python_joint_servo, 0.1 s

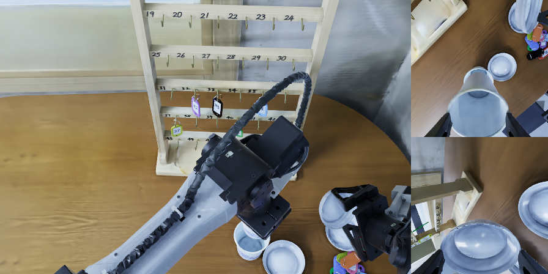R joints -19 77 44 -21 -38 50, 336 -238 122, 64 43 -64, -55 -34 -76, 80. L joints -45 114 117 -78 0 -1, 303 -74 199, 18 -18 -97, -69 -72 1, 59. Camera -2 -2 947, 51 2 -86, 1 -100 -2
right.servo_j([-0.337, 1.346, 0.764, -0.367, -0.661, 0.881])
right.gripper.move(0.080)
left.servo_j([-0.781, 1.982, 2.036, -1.366, 0.000, -0.018])
left.gripper.move(0.059)

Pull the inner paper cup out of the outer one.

right.gripper.move(0.075)
left.servo_j([-0.753, 1.954, 2.021, -1.470, -0.037, -0.223])
